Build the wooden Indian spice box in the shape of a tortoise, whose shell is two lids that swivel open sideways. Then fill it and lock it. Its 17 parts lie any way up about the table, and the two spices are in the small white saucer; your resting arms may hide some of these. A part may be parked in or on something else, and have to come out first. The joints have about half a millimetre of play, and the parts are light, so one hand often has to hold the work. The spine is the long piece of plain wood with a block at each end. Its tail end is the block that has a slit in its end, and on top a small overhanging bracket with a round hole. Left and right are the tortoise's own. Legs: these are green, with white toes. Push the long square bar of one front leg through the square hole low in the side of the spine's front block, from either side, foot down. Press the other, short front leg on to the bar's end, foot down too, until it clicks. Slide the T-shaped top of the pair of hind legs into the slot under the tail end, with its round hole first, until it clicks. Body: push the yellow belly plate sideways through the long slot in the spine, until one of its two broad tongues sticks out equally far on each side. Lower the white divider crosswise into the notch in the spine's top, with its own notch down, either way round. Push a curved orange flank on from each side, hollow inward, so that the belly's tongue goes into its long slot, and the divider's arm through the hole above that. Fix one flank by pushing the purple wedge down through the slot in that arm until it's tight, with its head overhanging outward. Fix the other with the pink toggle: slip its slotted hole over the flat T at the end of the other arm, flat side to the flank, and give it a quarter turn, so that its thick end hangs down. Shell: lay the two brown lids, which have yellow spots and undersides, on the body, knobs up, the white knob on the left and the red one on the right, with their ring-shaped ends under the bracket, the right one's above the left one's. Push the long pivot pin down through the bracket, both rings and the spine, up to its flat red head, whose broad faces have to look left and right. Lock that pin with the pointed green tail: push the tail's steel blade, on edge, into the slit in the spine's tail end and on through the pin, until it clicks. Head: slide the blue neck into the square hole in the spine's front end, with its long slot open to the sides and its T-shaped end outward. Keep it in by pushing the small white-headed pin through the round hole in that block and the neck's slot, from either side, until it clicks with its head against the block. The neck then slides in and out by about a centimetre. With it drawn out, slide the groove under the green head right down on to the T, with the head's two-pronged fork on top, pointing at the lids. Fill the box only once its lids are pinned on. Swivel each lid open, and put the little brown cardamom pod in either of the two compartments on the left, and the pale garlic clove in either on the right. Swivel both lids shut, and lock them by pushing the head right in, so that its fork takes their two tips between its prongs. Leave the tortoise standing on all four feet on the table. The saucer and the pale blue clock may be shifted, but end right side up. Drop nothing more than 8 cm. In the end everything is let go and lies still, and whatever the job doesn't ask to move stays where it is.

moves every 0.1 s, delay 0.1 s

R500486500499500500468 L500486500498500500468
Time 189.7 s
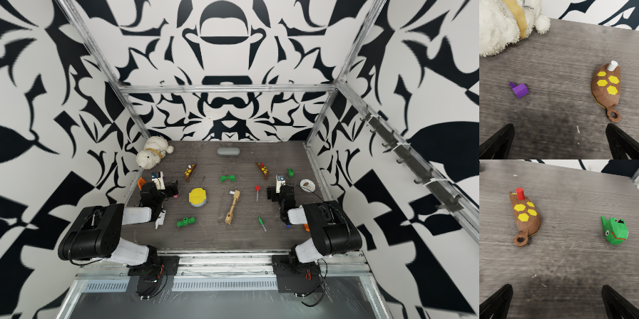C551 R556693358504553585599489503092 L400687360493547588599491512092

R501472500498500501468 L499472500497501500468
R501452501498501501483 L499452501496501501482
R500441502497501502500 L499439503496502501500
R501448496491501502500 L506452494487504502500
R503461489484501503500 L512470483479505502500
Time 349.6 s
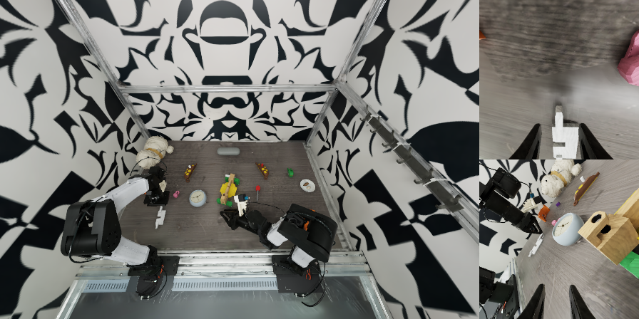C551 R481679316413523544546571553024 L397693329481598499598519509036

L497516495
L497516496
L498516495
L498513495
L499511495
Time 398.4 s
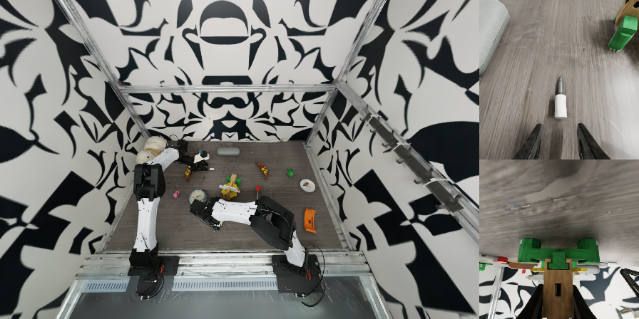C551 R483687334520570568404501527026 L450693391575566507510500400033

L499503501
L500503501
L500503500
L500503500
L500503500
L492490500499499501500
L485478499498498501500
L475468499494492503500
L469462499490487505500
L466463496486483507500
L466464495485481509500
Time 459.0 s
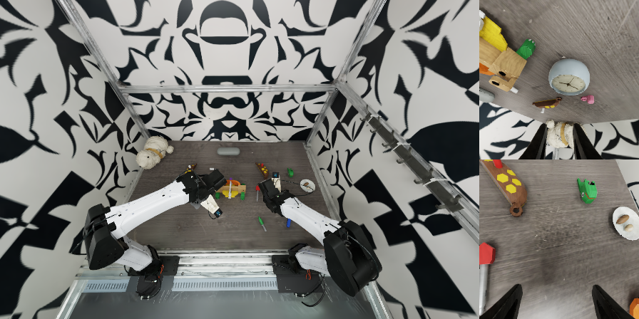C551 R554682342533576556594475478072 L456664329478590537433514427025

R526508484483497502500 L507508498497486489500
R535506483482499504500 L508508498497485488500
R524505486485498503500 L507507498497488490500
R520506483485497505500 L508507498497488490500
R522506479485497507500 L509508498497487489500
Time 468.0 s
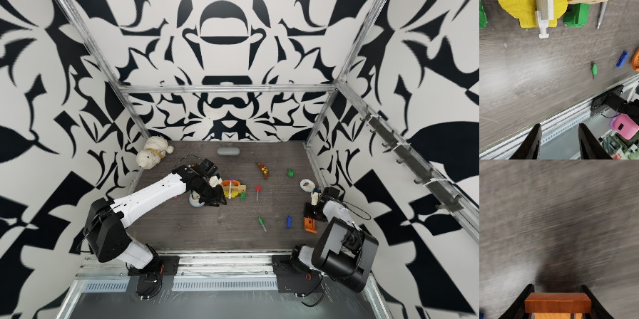C551 R593696320507597524596500473046 L481668319550586486586450499036

R473485531511502504490 L522520501502499498500
R468491533512503507490 L517511503503498497500
R468491537515505508490 L512503504503498497500
R467491538516506509490 L508499504502498497500
R476493528513506508490 L506497503502498498500
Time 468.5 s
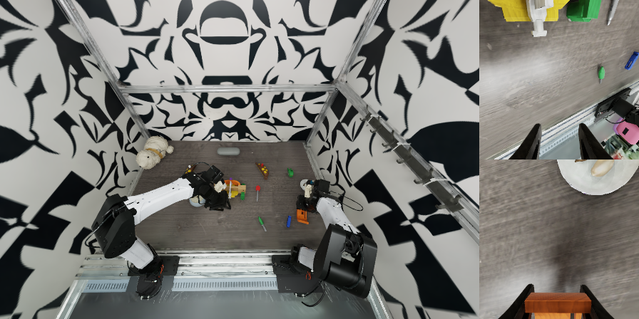C551 R581692332502594535597507476046 L486676318550586486586450498036

R474492526512505509490 L505498502
R470492526512505511490 L505498501
R462491529513503512490 L504498501
R471492523511503510490 L503498500
R470492522510504511490
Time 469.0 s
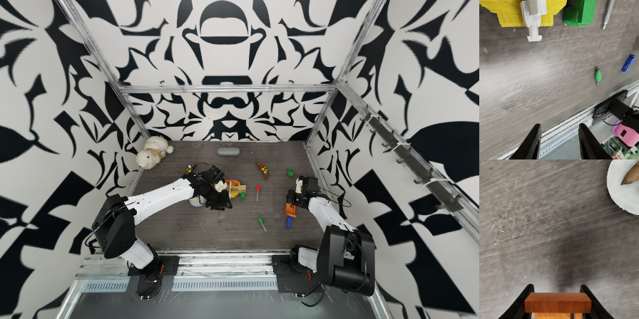C551 R569691340493589545595519476046 L487675319551585487586449499036

R466491521510503513490
R457491522511502514490
R468492518509502512490
R468491516508503513490
R465490516508502514490
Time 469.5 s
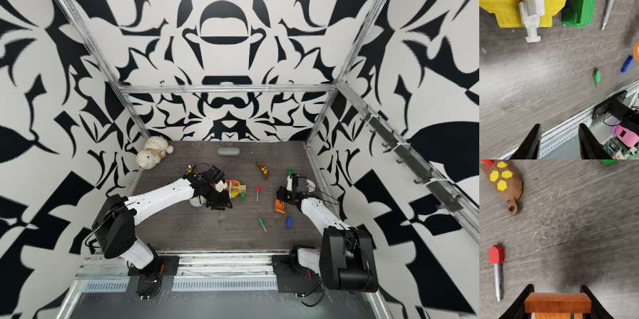C551 R557689344484584552592532478046 L487675319551585488586449499036

R456490515508501516490
R465492512507501514490
R466490510506501514490
R463489509506501516490
R454488508506499517490
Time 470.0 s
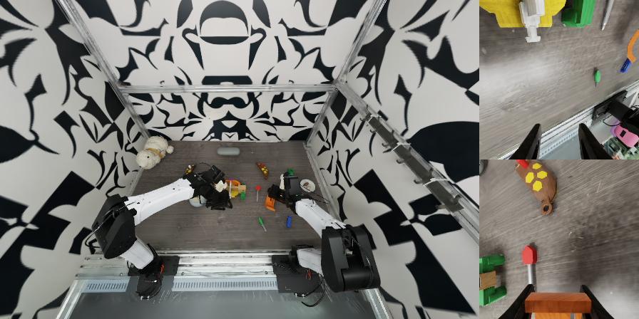C551 R543687347472578556587545481046 L487675319551585488586449499036

R464490507505499514490
R465489505504500515490
R462488503504500516490
R454487500503498518490
R464488501503498515490
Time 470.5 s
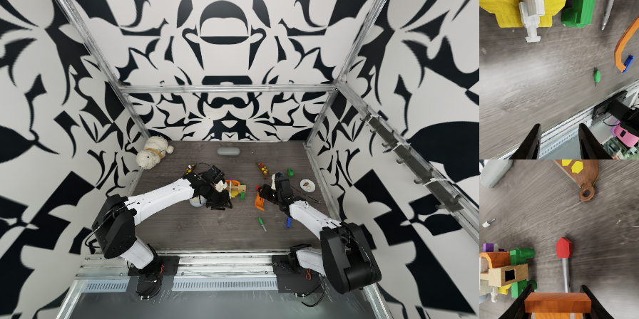C551 R528686345458571556580558486046 L487675319551585488586449499036

R466488501502499516490
R463488497502498517490
R454488492501496519490
R464488495501497515490
R466488495501498516490
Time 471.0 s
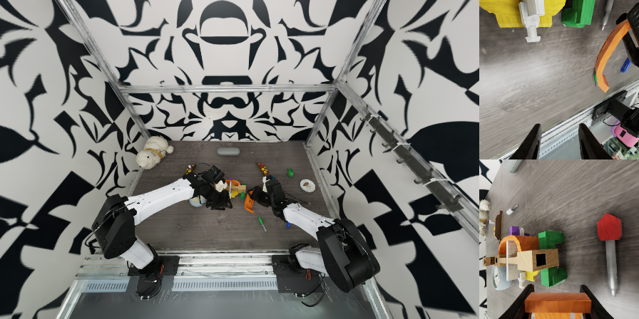C551 R514685341445565552571570488046 L487675319551585488586449499036

R466488494500498516490
R464491490500497516490
R467490491500497515490
R473490493500498514490
R478489495501498513490
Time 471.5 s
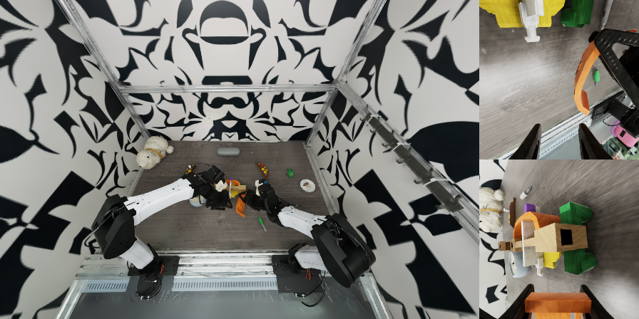C551 R504685337436560549563577488046 L487675319551585488586449499036

R481490496501498511490
R484491497501498510490
R485491497501498509490
R486492497501498508490
R486492496501498508490
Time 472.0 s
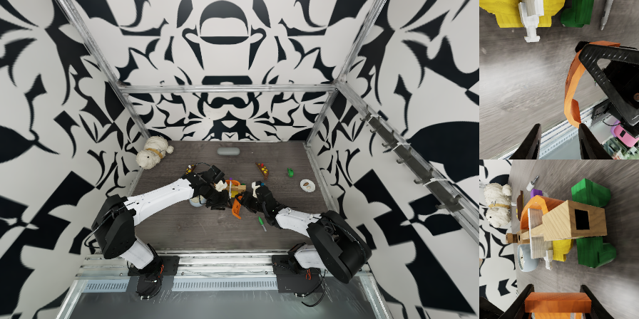C551 R499685334430555546556582488046 L487675319551585488586449499036

R486493496501498507490
R489493498501499507490
R492492500502499506490
R494492501502500505490
R494492501502499504490
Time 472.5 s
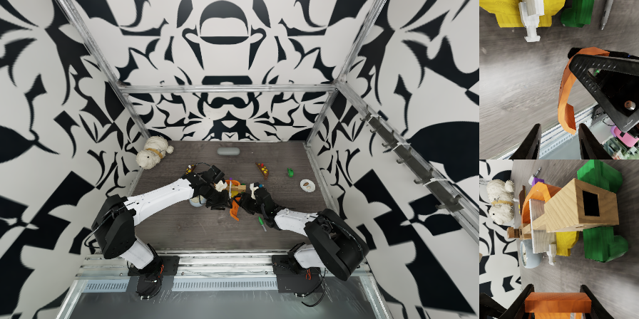C551 R497685333428553545554583487046 L487675319551585488586449499036

R495492501502499504490
R495492501502499504490
R495493501502500504490
R497496501
R498498500
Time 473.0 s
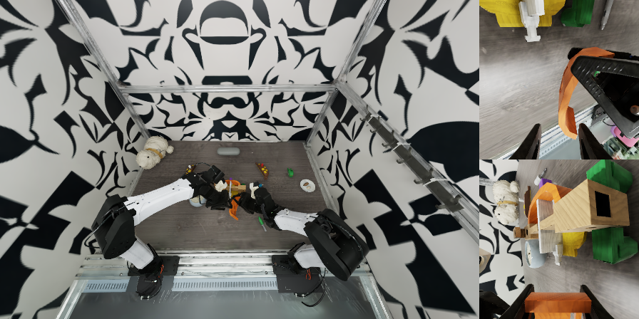C551 R496683333426550546551585489046 L487675319551585488586449499036

hold
hold
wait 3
L503504499501501500500
L506507499
L508510499
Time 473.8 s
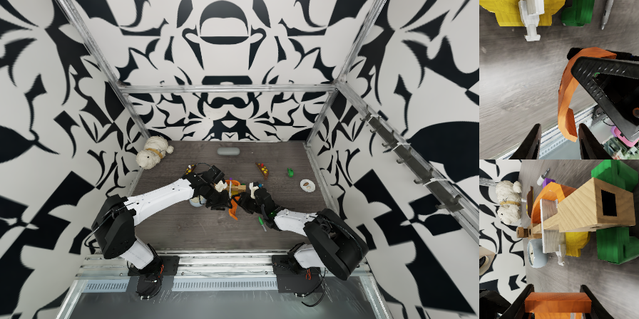C551 R496683333426549546550586489046 L487676318550586487586449499036

L509511502
L508512504
L508513504
L508515504
L508517503
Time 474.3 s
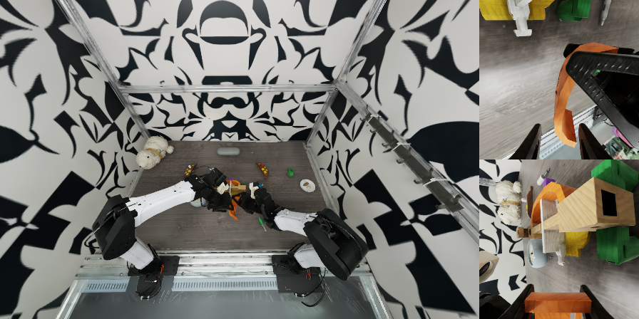C551 R496683333426549546550586489046 L490677317551585488585448497036

L507517504
L505514504
L504511505
L503510504
L503510504
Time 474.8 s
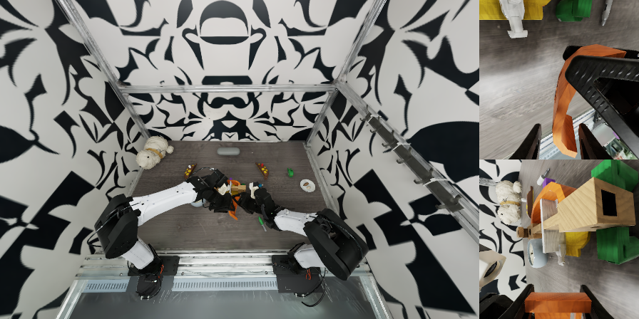C551 R496683333426549546550586489046 L491678317551585488585448497036

L503510503
L502509503
L501505502
hold
L500500500501501500463
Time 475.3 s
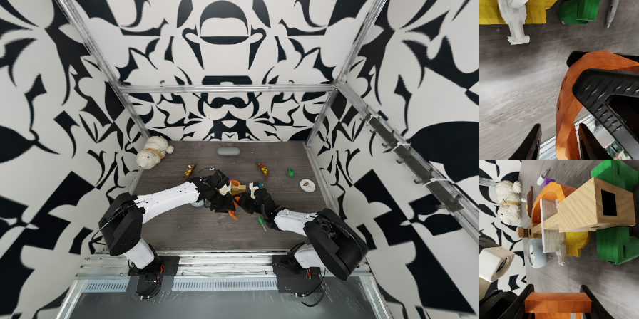C551 R496683333426549546550586489046 L491681318551585488586449498036

L500500500500501500463
L499500500500500500484
L500500500500500500492
L500500500500500500492
L500500499500501500492
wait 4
R500501500500500499521
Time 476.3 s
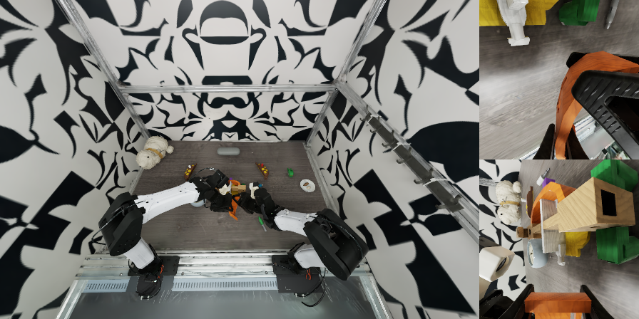C551 R496683333426549546550586489047 L491681318551585488586449498009

R500501500500500499521
R500500500500499499519
hold
hold
R499497502
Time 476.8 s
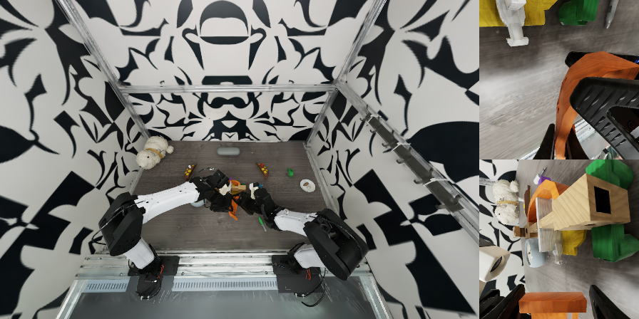C551 R496684333426551545551585488066 L491681318551585488586449497009

R510490496
R522483490501500501500
R529477483
R533478479
R522493481497499499500
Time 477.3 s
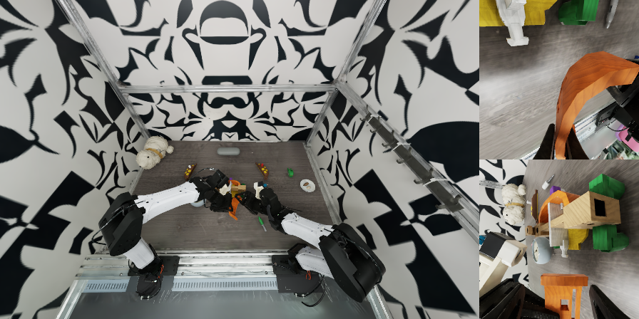C551 R503675330426546548549587492066 L491681318551585488586449497009

R512505485495498497500
R510510487496496495500 L499496505499496502492
R514505487498494494500 L499492510497492505492
R513500493504490492500 L499485516496486508492
R508499497507485490500 L498480521496482510492
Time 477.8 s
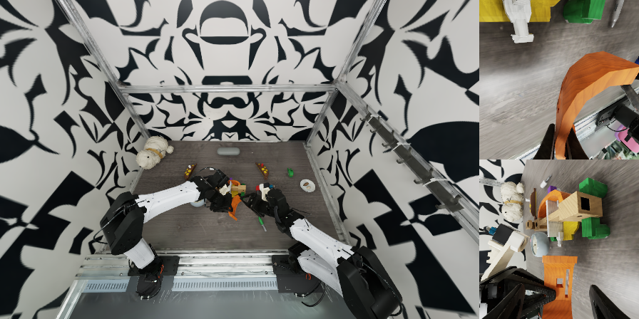C551 R509675327427551545553584492066 L491680319548587487588452502009

R501500501510481489500 L494478521495480511492
R499500504511479489500 L490480519494478513492
R499501504512478490500 L486482517493477515492
R500500504513477491500 L483483517493476516492
R500498504514477493500 L481483516494475516492
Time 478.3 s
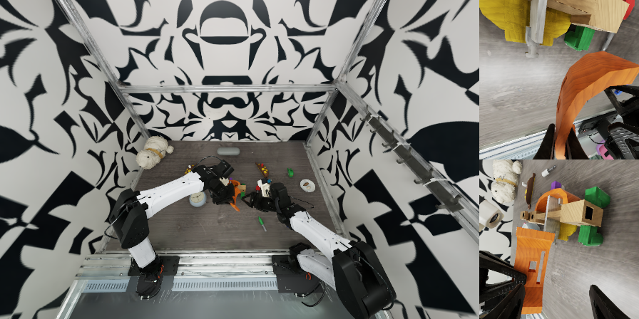C551 R510676329425556535564576514066 L492671326540591492590463523009

R500498505515476494500 L479485515494475516492
R500498505515476495486 L477486513495475516492
R500497505515476496486 L476488513495475516492
R500497505516476498492 L475489513496474516492
R500497505516476499500 L474490513497474516492
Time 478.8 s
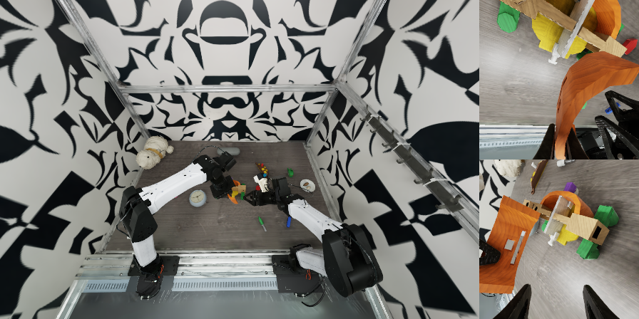C551 R511676334422557525562565544053 L488666331527596495585479548009

R500498506516477500500 L473491512497474516492
R500497506516477502500 L473492512498474517492
R500497507517477503500 L472492511499475517492
R500498507517478504500 L472492510499475517492
R500499507518479506500 L472492509500476516492
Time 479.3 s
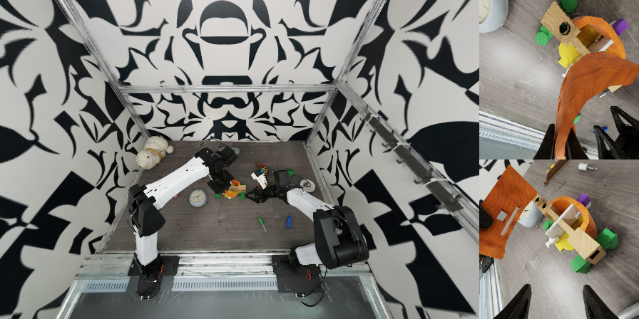C551 R512677339417554516548553570053 L483663335513599498572492569009

R500499507518480507500 L473492508500478515492
R500500508519481508500 L477495505500484511492
R500500509519481508500 L481497503500489508492
R501500509520482509500 L485498502500493506492
R501501510520483510500 L488498503501495505492
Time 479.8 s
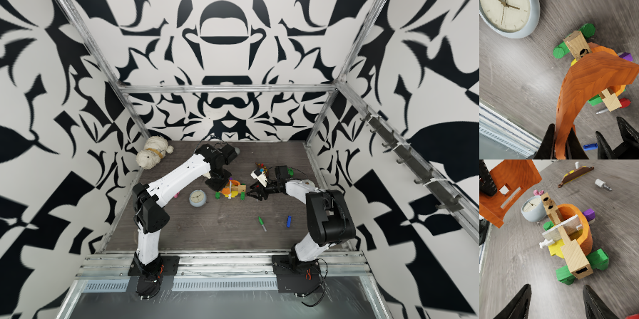C551 R513679345412546510529536589053 L479661337505600498561498580009

R502502509520484511500 L489498503501496505492
R502503509520485511500 L490498503501496504492
R501500504513489509500 L491498503501497504492
R501499502512491509500 L494498502501498502492
R501499502511492510500 L497499501
